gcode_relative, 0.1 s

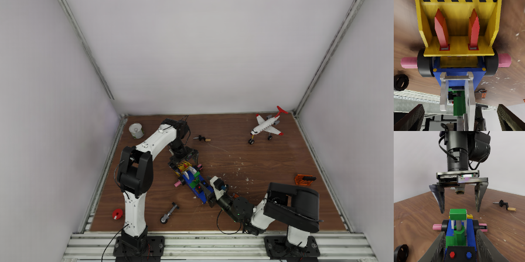R 218 31 133, 74 68 -1, 68 -74 -2, 42. L 303 110 101, -32 -31 -90, 65 -76 3, 91. Camera -110 37 879, 64 3 -77, 1 -100 -4

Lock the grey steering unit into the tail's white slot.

T1 G91 G1 X0.0 Y0.0 Z0.0 A0.0 B0.0 C0.0 S42.0
T2 G91 G1 X-0.3 Y0.3 Z-0.6 A0.0 B0.2 C0.0 S91.9
